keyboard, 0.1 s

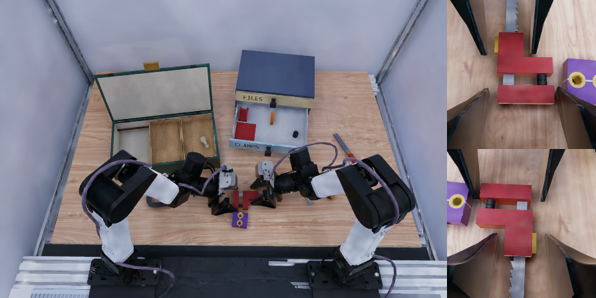R 84 955 413, -91 41 1, 0 -2 100, 52. L 23 955 399, 91 41 -2, -1 -1 -100, 73. Camera 974, -1 85 52, 100 1 0

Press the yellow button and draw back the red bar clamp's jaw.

-
